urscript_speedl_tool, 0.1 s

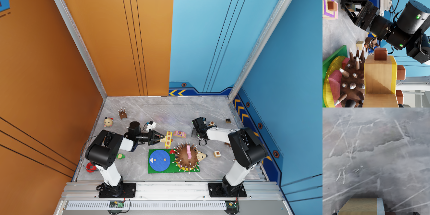R 271 869 477, 14 87 47, 96 0 -29, 67. L 3 751 386, 99 11 1, 11 -99 0, 31. Camera 884, 0 76 65, 100 1 0

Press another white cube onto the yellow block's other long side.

speedl(in_tool([0.005, -0.008, -0.120, 0.25, 0.05, -0.33]), a=5) # right
rq_move(76) # right
speedl(in_tool([0.000, 0.000, 0.000, 0.00, 0.00, 0.00]), a=5) # left
rq_move(255) # left
